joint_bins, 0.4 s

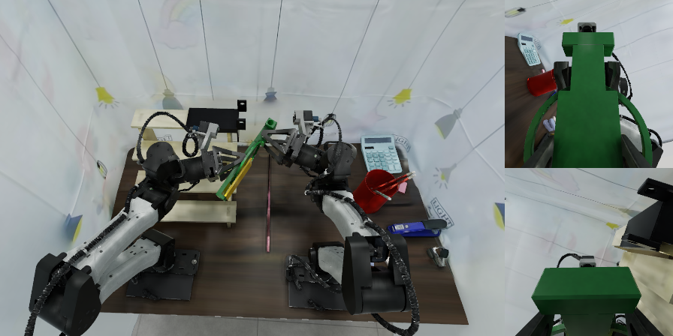R joints 7 64 24 58 -63 91, 254 -50 302, 33 93 15, 31 4 -95, 64. L joints -21 47 24 27 54 -74, 195 8 286, 25 -97 4, -32 -5 95, 56. Camera -166 -42 855, 51 3 -86, 6 -100 0

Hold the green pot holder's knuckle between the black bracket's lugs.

128 128 129 126 128 126 150 128 128 129 128 127 128 41
